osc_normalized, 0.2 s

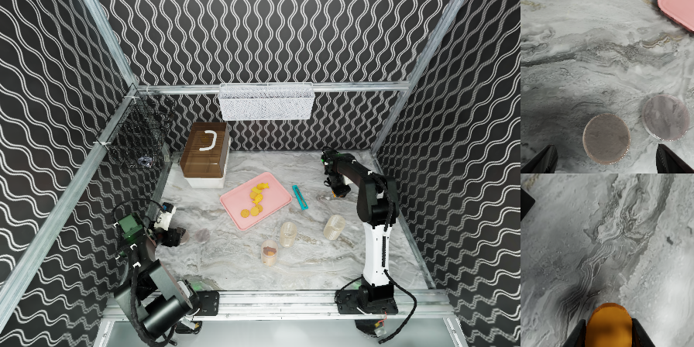R 440 -318 45, 4 -40 -91, -97 -23 6, 33. L 248 396 95, 62 -17 -77, -27 -96 0, 76. Camera -120 53 893, 63 0 -78, -1 -100 -1

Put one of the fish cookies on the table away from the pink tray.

[-0.013, -0.242, -0.045, -0.007, 0.003, -0.142, 0.40, 0.000, 0.000, 0.000, 0.000, 0.000, 0.000, -0.63]
